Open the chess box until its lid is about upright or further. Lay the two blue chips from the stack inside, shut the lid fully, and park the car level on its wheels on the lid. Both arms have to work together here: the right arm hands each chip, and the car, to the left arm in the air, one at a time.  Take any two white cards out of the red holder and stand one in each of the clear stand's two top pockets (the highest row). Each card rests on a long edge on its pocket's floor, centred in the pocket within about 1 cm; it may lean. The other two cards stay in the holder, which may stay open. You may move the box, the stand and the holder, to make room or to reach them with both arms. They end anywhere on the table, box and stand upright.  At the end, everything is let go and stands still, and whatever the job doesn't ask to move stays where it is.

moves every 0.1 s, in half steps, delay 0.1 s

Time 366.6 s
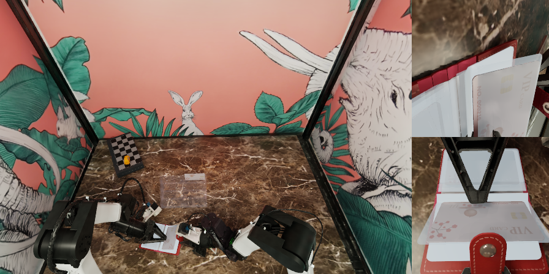C546 R472717322416552516518499598021 L456719324579560489559420492014

L502496499501502513500
L502498499502502516500
L500500500502502516500
L496500500502502516500
L494500500503502514500
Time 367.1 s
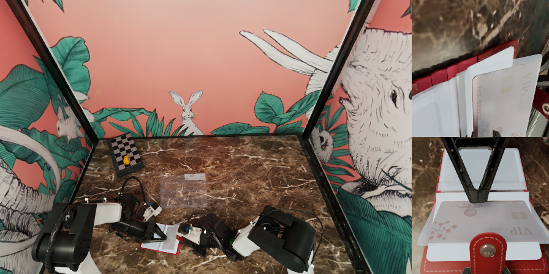C546 R472717322416552516518499598021 L457718324577563489562422492014

L489500500503502514500
L487500501502502516500
L484500502502502516500
L482500503503502518500
L479496501503502518500
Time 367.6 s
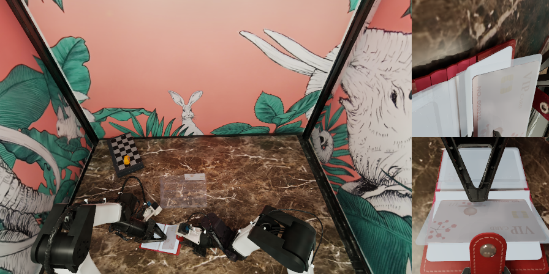C546 R472717322416552516518499598021 L457718324577563489562422491014

L475490503503502518500
L474488504501502519500
L471488502501502519500
L472492504503502518500
L474496504503502518500
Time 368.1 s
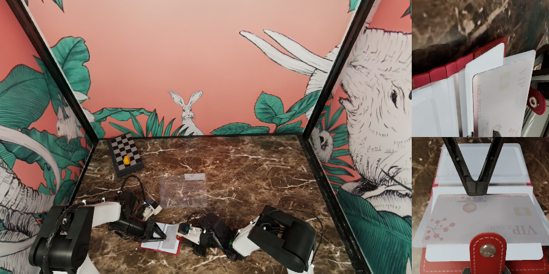C546 R472718322416553516518499598021 L457715323577563488562422491014

L474500504503500518500
L474502505503500518500
L475502507503500518500
L475502507503500518500
L475506507505500518500
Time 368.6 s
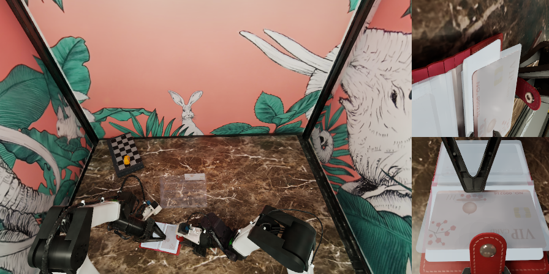C546 R472718322416553516518499598021 L456714323577563487562422491014

L479510506505500518500
L482512505504500516500
L487512505502500512500
L491510504501500508500
L494508502
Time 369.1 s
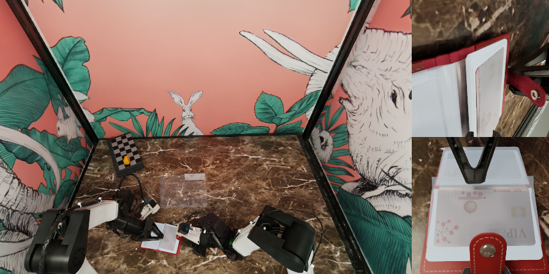C546 R472717322416552516518499598021 L454715324573568489567426489014

L498506501
hold
hold
hold
hold
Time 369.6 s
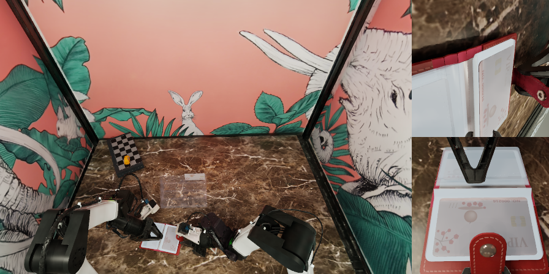C546 R472717322416552516518499598021 L453715324572569489568428489014

hold
hold
hold
hold
hold
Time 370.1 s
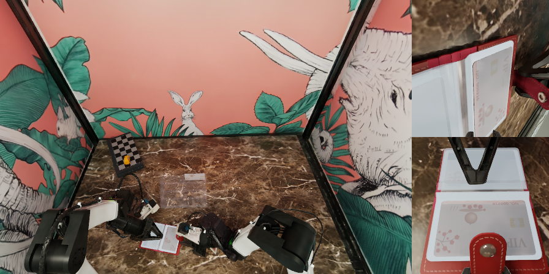C546 R472717322416552516518499598021 L453715324572569489568428489014

hold
hold
hold
L475492497499502503510
L450482498500502504510
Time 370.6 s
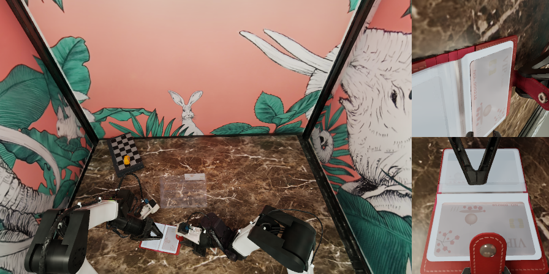C546 R472717322416552516518499598021 L453715324572569489568428490018

L426480498501502508506
L421484496501506513500
L444492487500510511500
L452498482497512510500
L457502482497512510500
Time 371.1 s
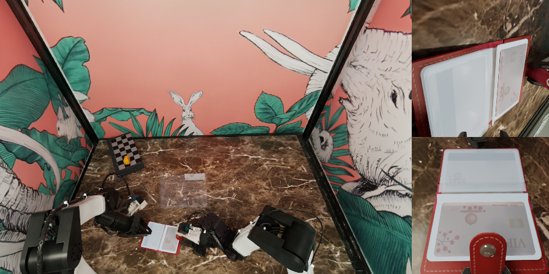C546 R472717322416552516518499598021 L441712326569572492572431490023

L455502487497508510500
L460500490499508509500
L472498489498508507500
L479504491498508505500
L484508491497506503500
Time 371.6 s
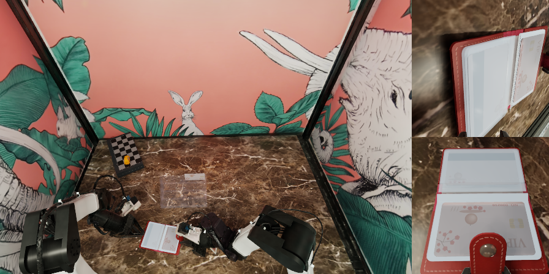C546 R472717322416552516518499598021 L435713326566575491574434489023

L484512491
L483512494
L483514496
L486512497
L489508498
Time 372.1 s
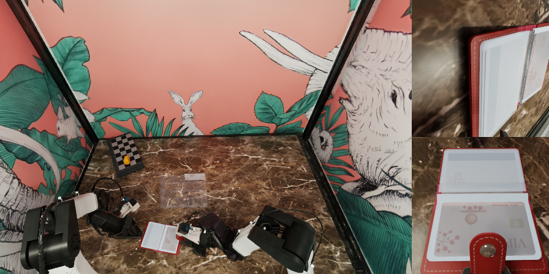C546 R472717322416552516518499598021 L432716325566575490574434490023

L491504499503504503500
L493502498
L493502498
L494500496
L494500496
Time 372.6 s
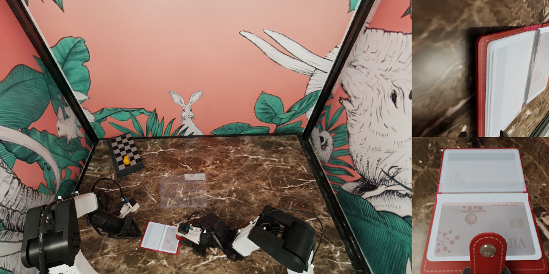C546 R472717322416552516518499598021 L432716326565575490575434489023

L497500497
hold
hold
hold
hold
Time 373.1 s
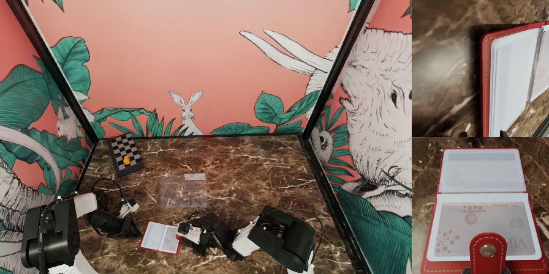C546 R472717322416552516518499598021 L431716325564576490575435487023

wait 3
L508496499500500504500
L513494499501500508500
L513494499501500508500
L515496501502498510500
L515500501501498513500
L515502501500498511500
L514500503502498512500
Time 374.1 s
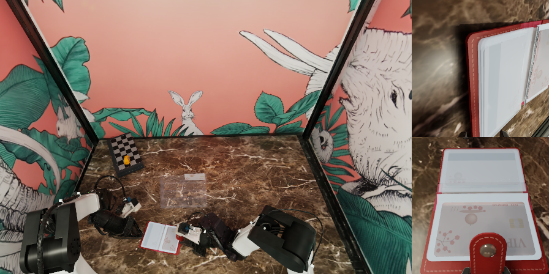C546 R472717322416552516518499598021 L434715325560579489578439486023

L515500505503496514500
L514500503502496512500
L508502505504496509500
L502504506502496506500
L501506504501496504500
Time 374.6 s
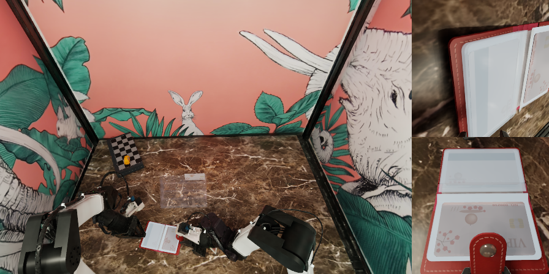C546 R472717322416552516518499598021 L436714325556582489581443486023

L503504503
L503504503
L503502503
L501500504
hold
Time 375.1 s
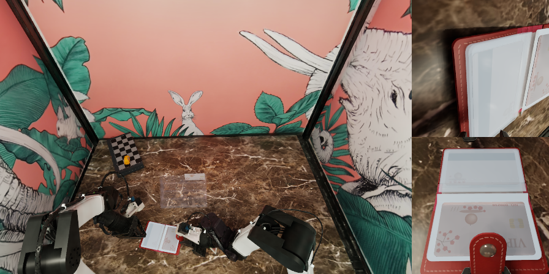C546 R472717322416552516518499598021 L436715325555583491582444487023

hold
hold
hold
L502504499502500506500
L502508499502500510500
L504510499503500514500
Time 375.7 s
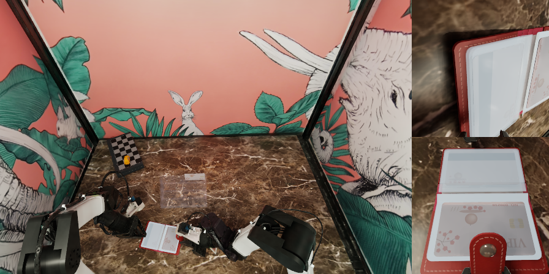C546 R472717322416552516518499598021 L436715325553584491583446486023

L501512502502500516500
L500510504502498512500
L496506506501498508500
L498504505
L501502504
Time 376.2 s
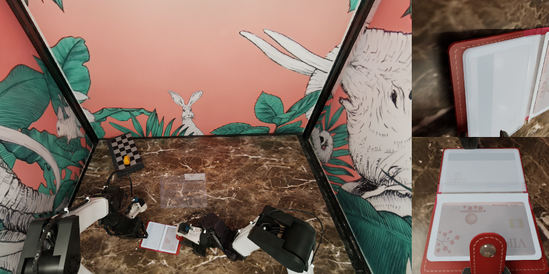C546 R472717322416552516518499598021 L437717325548588492586452486023

L505502502
L507502502
L506500500
L507500502
L505500502
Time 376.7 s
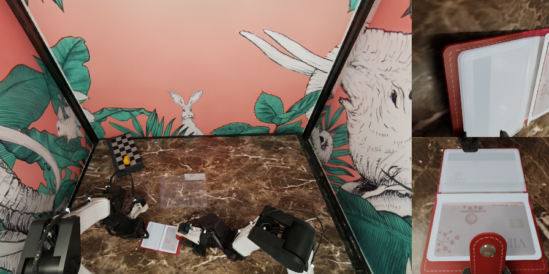C546 R472717322416552516518499598021 L438717325547588492587453486024

L505500502
L503496503499498492500
L503492501499498485500
L503488501499498479500
L504484500497500475500
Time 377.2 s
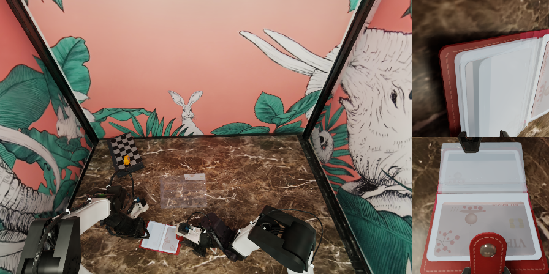C546 R472717322416552516518499598021 L438716325549587492586451486024

L508484499495502470500
L510482498494502466500
L511478502494502462500
L510474505495502459500
L510478505498502467500
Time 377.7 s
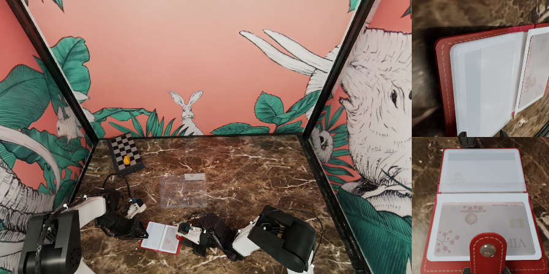C546 R472717322416552516518499598021 L438715324562578490577437489024

L510482505500502477500
L510484503501502485500
L508488503499502487500
L506490504500500489500
L505490507498500490500
